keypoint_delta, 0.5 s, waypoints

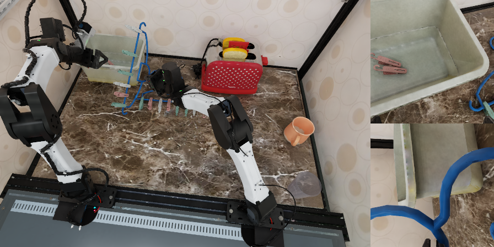R -145 709 649, -72 32 61, 29 94 -15, 6. L -332 617 671, 41 66 63, 89 -12 -45, 83. Camera 837, 2 86 51, 100 -3 0

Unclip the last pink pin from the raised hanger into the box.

R500500500502505499498494501 L513507365533475463543517480
